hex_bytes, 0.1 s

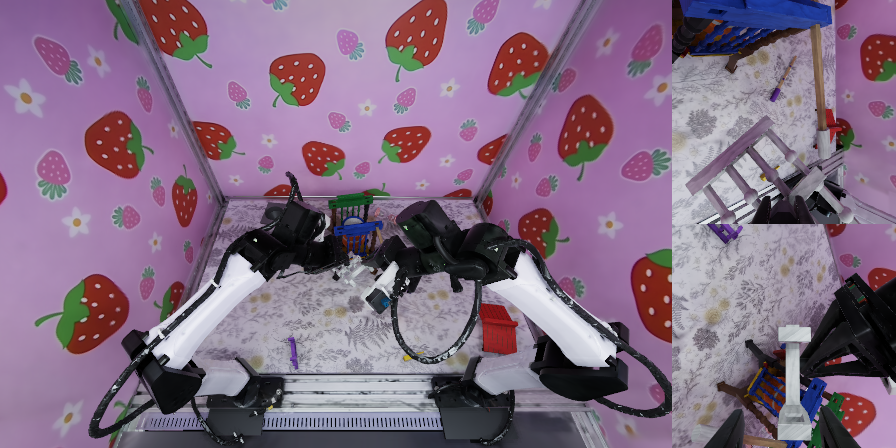R 80 525 306, -60 75 27, -60 -65 47, 45. L 13 576 367, 66 68 30, 73 -68 -7, 14. Camera 882, -1 77 64, 100 1 0

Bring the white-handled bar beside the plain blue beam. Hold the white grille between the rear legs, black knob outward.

800800800800800800862800800800800800800FFF
